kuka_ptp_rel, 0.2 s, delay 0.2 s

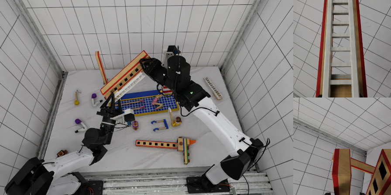R joints 35 90 98 -16 -5 60, 401 -10 430, 76 63 -16, 21 -46 -86, 31. L joints -42 71 25 70 -25 78, 314 118 316, 90 -24 36, 22 -46 -86, 31. Camera -99 -2 933, 55 -2 -83, -4 -100 0

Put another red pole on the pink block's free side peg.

R: PTP_REL {A1 0.08, A2 1.27, A3 1.15, A4 0.06, A5 0.08, A6 0.01}
R: GRIP(29.9)
L: PTP_REL {A1 0.00, A2 0.13, A3 -0.05, A4 0.31, A5 0.06, A6 0.13}
L: GRIP(0.0)
